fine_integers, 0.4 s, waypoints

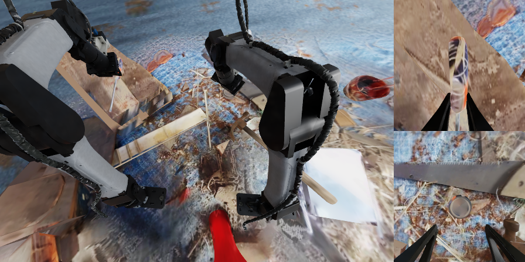R 461 -99 82, 32 -28 -91, -65 -76 0, 83. L 450 368 146, 37 8 -93, 20 -98 0, 27. Camera 56 1 554, 37 5 -93, 6 -100 -3
46115,-9874,8183,27451,-10186,6032,8252,45019,36790,14618,-30297,-3104,-5917,2730

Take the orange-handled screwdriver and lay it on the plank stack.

47483,-10720,3188,27472,-10177,5990,8330,45011,36780,14654,-30316,-3103,-5856,4497
